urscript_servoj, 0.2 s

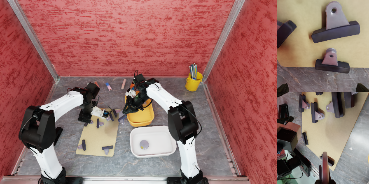R joints 28 121 104 -62 -44 21, 335 7 150, -21 67 -72, 12 -71 -69, 7. L joints -18 107 78 -57 -11 82, 352 225 79, 13 16 -98, -98 18 -10, 79. Camera -128 -62 888, 63 0 -77, 0 -100 0
servoj([0.4938, 2.1119, 1.8159, -1.0843, -0.7669, 0.3748]) # right
rq_move(237) # right
servoj([-0.3093, 1.8673, 1.3688, -0.9890, -0.1926, 1.4287]) # left
rq_move(34) # left

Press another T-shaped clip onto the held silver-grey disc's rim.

servoj([0.4867, 2.1043, 1.8118, -1.0569, -0.7669, 0.3275]) # right
rq_move(255) # right
servoj([-0.2980, 1.9030, 1.3812, -1.0545, -0.2005, 1.5138]) # left
rq_move(32) # left
